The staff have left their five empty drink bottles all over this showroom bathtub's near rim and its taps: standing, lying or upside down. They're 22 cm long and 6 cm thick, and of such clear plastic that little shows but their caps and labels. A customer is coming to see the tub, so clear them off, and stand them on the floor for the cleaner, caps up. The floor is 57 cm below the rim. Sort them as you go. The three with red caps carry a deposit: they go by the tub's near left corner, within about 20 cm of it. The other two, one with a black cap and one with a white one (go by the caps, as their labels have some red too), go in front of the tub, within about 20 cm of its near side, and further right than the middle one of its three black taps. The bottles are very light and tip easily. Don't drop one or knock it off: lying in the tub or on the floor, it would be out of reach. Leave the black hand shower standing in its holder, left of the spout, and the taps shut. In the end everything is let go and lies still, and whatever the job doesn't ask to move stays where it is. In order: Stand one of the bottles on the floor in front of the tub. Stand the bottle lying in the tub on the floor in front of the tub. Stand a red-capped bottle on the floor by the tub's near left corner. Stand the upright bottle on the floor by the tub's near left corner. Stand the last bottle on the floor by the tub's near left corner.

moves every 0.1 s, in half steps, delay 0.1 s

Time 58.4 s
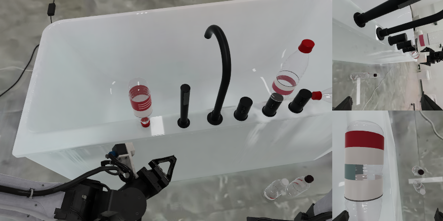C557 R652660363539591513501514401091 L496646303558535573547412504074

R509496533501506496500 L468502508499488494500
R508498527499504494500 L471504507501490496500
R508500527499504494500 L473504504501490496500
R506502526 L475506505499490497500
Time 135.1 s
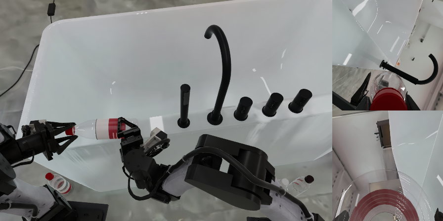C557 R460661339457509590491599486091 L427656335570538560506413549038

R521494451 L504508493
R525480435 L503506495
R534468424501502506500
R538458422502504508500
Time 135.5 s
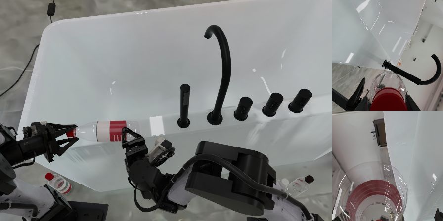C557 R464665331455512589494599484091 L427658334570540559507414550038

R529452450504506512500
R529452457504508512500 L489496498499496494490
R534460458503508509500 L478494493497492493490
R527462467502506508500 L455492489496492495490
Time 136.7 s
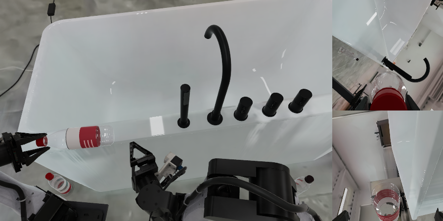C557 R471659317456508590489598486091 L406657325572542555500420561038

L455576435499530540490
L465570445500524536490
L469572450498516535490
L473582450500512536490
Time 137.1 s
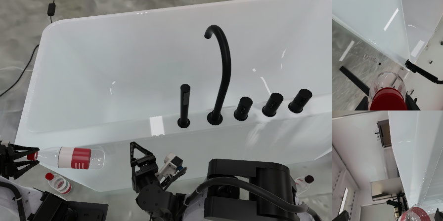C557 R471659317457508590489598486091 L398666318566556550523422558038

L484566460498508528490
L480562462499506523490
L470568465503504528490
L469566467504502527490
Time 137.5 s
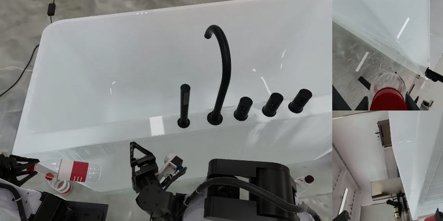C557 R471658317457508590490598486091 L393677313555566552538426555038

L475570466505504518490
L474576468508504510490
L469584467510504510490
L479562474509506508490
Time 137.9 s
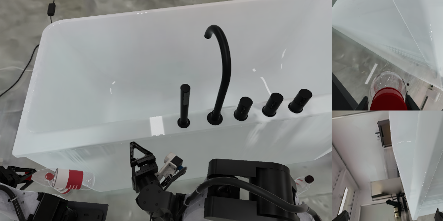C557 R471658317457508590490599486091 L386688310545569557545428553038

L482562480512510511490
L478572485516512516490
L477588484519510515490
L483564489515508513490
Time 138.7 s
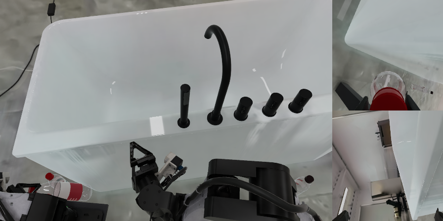C557 R471658317457508590490599486091 L380712306535568564563432538038

L531582494514516522490
L532578492513516521490
L538578490509516518490
L538580487508516520490
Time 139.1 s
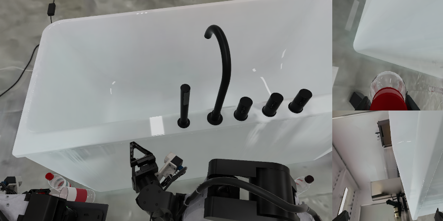C557 R471658317457508590490599486091 L382723305531569566573439530038

L542586485506516519490
L535562488504514512490
L531562490501516520490
L521572487499518533490
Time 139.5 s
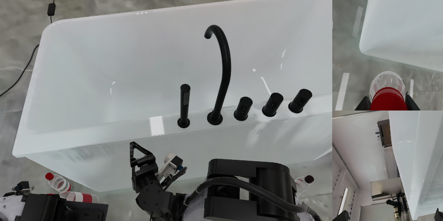C557 R471658317457508590490599486091 L385736304525570567583449523038

L525576488497520537490
L538570487495522533490
L528562487491522535490
L520558489490522537490
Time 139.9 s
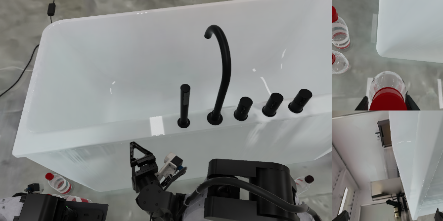C557 R471658317457508590490599486091 L383746304510575565595474515038

L517562490491520535490
L519570494490520532490
L523580494490518522490
L518582495490514515490
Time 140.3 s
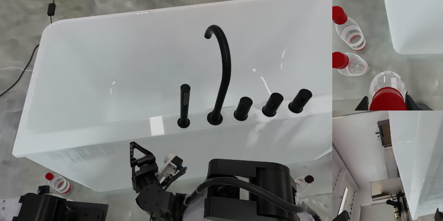C557 R471658317457508590490599486091 L382754303499577564599494509038

L511578495490510510490
L511554495493506507490
L513546495493506503490
L513544495494504501490
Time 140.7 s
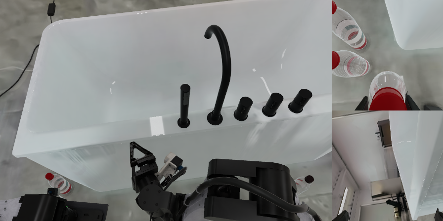C557 R471658317457508590490599486091 L383763303496578562600500506038

L511546495494504501490
L516542494494504498490
L515536496494504498490
L516534494494504498490
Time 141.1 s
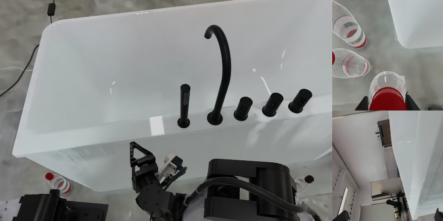C557 R471658317457508590490599486091 L382768303495578562600501506038

L521534495494504498490
L521534495494504498490
L521534495495504497490
L521528495495504497490
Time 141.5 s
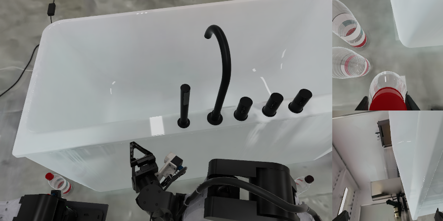C557 R471658317457508590490599486091 L382771303495578562600502506038

L518522495494504498490
L521518495494502498490
L521518495495502497490
L522518496495502497490
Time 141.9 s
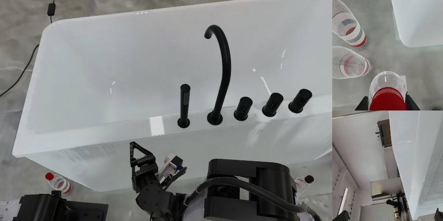C557 R471658317457508590490599486091 L382772303495578562600502505038

L521516495495502497490
L515512496
L507508497
L501504498
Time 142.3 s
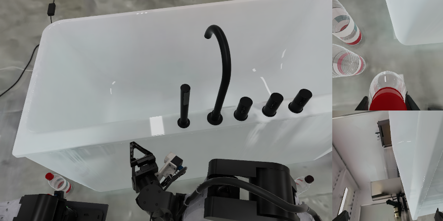C557 R471658317457508590490599486091 L384773303497579561600500505038

hold
hold
hold
hold
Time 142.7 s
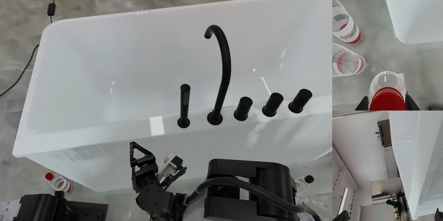C557 R471658317457508590490599486091 L384774302497580560600500505038

L500500500500500500537
L500500500500500500537
L500500500500500500520
hold
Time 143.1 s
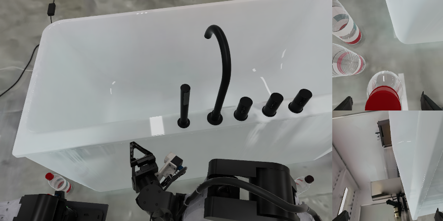C557 R471658317457508590490599486091 L384774302497580560600500504073

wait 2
L499484494
L498466489
L495434479
L481406470
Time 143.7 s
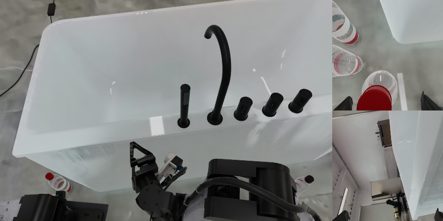C557 R471658317457508590490599486091 L388771301501580560600497503074

L466392465500500510500
L465386462501502513500
L478394465499502512500
L485402468499502512500
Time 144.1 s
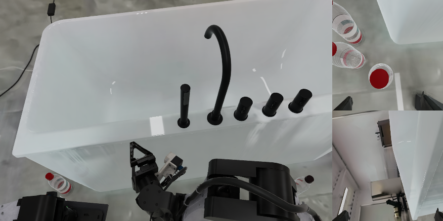C557 R471658317457508590490599486091 L386753296499579561600497505074

L489436478499502509500
L488464485499502509500
L490484490498502506500
L493486493
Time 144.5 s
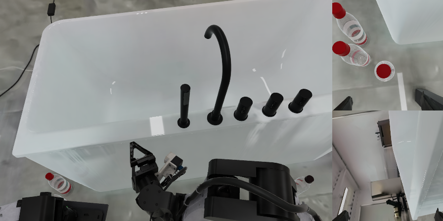C557 R471658317457508590490599486091 L385747294499579561600500503074

L490486493
L488486492
L490490493
L493494496
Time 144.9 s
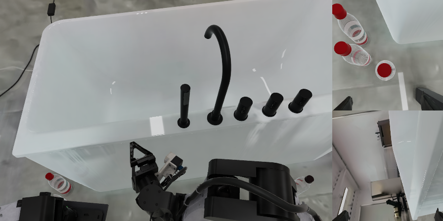C557 R471658317457508590490599486091 L385746294498579561600501503074

hold
hold
hold
hold
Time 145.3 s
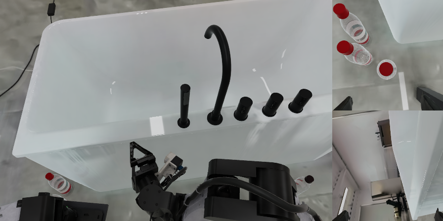C557 R471658317457508590490599486091 L384745293497580561600501503074

hold
hold
hold
hold
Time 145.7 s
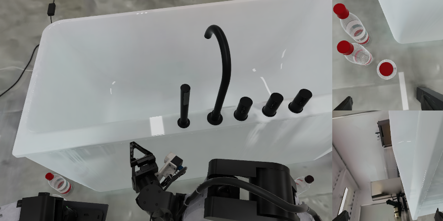C557 R471658317457508590490599486091 L384745293497580561600501503074

hold
hold
hold
hold
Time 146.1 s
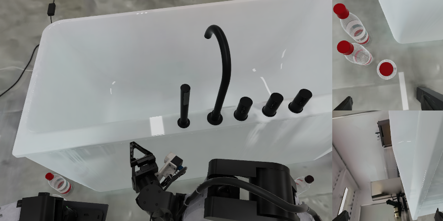C557 R471658317457508590490599486091 L384745293497580561600501503074

hold
hold
hold
hold
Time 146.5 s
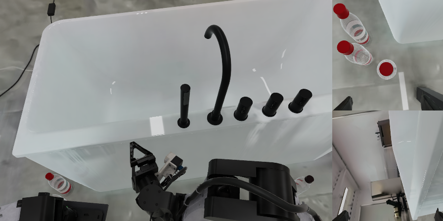C557 R471658317457508590490599486091 L384745293497580561600501503074

done
